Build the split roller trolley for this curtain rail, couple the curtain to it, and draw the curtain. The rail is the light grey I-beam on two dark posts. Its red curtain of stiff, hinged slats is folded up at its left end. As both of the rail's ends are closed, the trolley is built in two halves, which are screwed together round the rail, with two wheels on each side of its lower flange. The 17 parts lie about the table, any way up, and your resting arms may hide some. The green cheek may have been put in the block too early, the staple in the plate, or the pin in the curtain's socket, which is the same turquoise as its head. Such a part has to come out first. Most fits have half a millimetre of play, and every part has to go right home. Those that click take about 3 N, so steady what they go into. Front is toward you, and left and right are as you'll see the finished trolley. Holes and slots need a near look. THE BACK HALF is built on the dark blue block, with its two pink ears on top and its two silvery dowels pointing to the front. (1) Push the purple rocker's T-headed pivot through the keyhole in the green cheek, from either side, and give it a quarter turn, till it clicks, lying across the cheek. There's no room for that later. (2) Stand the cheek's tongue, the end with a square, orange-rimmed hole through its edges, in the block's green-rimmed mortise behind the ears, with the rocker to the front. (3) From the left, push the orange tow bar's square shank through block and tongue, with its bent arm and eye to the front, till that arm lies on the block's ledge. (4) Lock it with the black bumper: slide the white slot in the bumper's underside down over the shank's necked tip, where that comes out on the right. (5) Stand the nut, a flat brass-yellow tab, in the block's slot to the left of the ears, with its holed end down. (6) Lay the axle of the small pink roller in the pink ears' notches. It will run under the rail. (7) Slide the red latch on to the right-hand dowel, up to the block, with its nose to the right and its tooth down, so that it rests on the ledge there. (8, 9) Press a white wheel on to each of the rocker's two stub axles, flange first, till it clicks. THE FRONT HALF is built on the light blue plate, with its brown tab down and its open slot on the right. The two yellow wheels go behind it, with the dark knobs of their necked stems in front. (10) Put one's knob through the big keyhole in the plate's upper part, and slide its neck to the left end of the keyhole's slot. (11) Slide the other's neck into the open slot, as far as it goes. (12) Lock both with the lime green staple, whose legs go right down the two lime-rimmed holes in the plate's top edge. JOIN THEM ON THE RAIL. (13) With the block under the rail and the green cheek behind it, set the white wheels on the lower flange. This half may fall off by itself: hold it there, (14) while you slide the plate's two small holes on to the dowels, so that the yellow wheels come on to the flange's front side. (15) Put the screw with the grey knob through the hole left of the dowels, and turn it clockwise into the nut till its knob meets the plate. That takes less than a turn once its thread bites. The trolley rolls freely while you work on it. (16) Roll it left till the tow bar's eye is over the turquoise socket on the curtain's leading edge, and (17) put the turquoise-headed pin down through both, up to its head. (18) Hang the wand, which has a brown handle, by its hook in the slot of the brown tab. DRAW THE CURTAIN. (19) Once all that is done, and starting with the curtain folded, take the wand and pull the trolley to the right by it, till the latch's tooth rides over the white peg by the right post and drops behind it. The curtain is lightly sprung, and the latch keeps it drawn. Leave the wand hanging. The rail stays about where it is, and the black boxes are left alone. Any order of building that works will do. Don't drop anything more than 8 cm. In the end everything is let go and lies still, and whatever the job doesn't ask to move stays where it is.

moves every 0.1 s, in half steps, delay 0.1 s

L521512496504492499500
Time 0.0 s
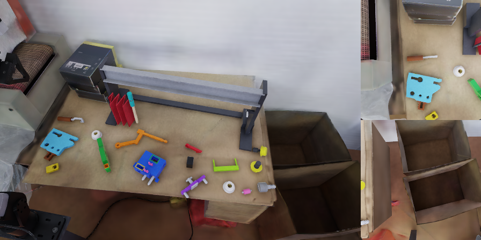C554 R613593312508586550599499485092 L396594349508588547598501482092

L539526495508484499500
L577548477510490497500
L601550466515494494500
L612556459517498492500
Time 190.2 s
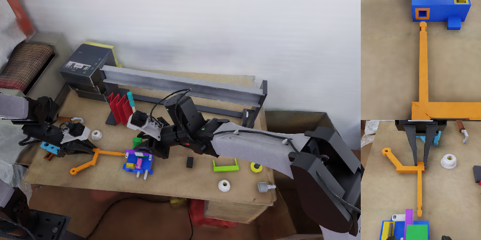C554 R468643330414550511512499599037 L429665335579561491489500401015

hold
hold
R500502500500500500462
R500502500500500500462
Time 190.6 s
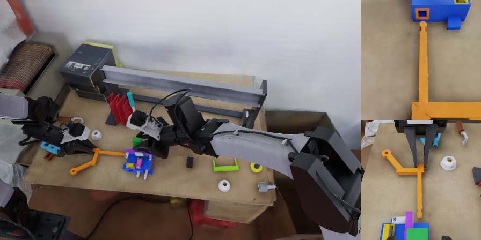C554 R468643330414550511512499599016 L429665335579561491489500401015

R500502500500500500484
R500502498500500500487
R500502498500500500487
R500502498500500500487
R525560479484502480490
R547618459470502462490
R554644452465502455490
R561668443460502451490
R559666445459502453490
R559664445459502453490
R559664445459502453490
R559664445459502453490
R559664445459502453490
R559664445459502453490
R559664445459502453490
R559664445459502453490
R559664445459502453490 L506498503500500498490
R559664445459502453490 L512498503
R559664445459502453490 L512500501
R559664445459502453490 L514500500500500496490
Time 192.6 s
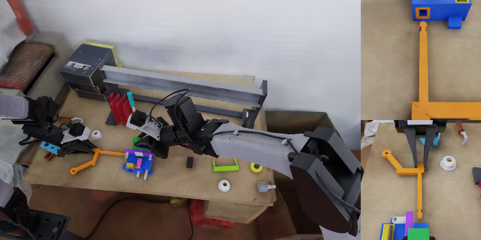C554 R468643330414550511512499599014 L429665336579561492488502401015

R559664445459502453490 L510498499
R559664445459502453490 L508498497
R559664445459502453490 L509498495
R559664445459502453490 L507498495
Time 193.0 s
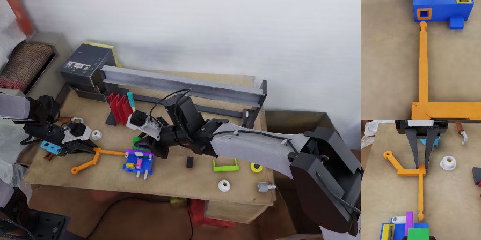C554 R468643330414550511512499599014 L429665336579561492488502401015

R559664445459502453490 L507498495
R559664445459502453490 L507498495
R559664445459502453490 L507498495
R559664445459502453490 L505498495
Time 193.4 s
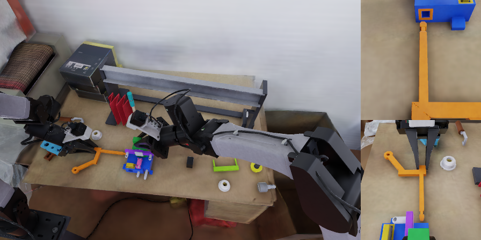C554 R468643330414550511512499599014 L430665336579561492489502401015

R559664445459502453490 L503498494
R559664445459502453490 L502500496
R559664445459502453490
R559664445459502453490
